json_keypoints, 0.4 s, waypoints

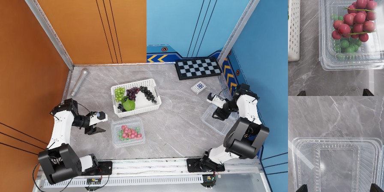R 272 -404 108, 17 20 -96, 75 -67 -1, 69. L 199 243 151, 7 -68 -73, -99 -11 1, 61. Camera -107 22 976, 50 0 -86, -3 -100 -1
{"right": {"points": [250.7, -428.9, 223.1, 238.6, -374.8, 107.8, 304.8, -433.9, 107.3]}, "left": {"points": [190.5, 325.4, 238.3, 158.7, 238.9, 151.4, 239.4, 247.9, 150.8]}}

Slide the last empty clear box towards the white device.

{"right": {"points": [243.1, -432.3, 221.0, 228.5, -381.4, 104.6, 294.2, -440.2, 104.1]}, "left": {"points": [190.6, 325.5, 238.5, 159.2, 239.1, 151.5, 239.2, 248.0, 151.0]}}
